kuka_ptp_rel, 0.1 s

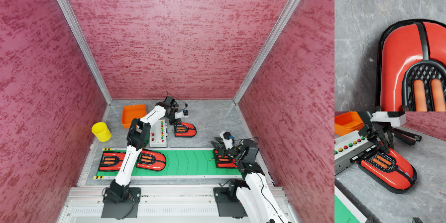R joints -8 38 17 -5 -45 -20, 251 -221 174, 73 60 -32, 64 -77 2, 34. L joints -28 141 122 -49 33 55, 451 -39 74, 3 -63 -77, -100 -2 -2, 18. Camera -120 67 892, 64 -1 -77, -1 -100 1

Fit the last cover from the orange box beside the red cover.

R: GRIP(34.4)
L: PTP_REL {A1 -0.12, A2 0.11, A3 0.06, A4 0.12, A5 -0.04, A6 -0.11}
L: GRIP(4.5)
